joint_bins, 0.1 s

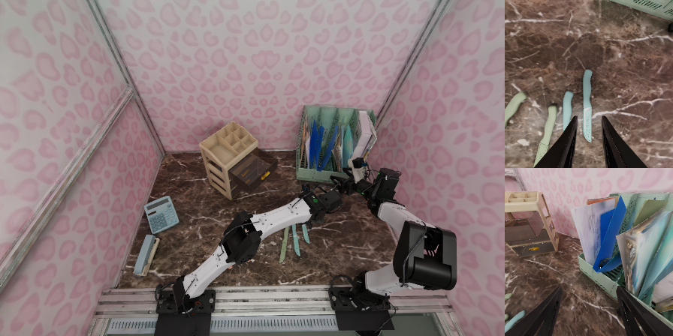R joints -16 86 45 18 -47 -17, 416 -299 192, 81 53 -27, 54 -84 -2, 75. L joints -64 140 131 -64 -19 -62, 286 -155 85, 40 -9 -91, 0 -100 10, 35. Camera -119 63 884, 64 0 -77, -1 -100 -1

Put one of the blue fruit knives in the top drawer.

128 128 128 128 128 128 201 128 128 128 128 128 126 96
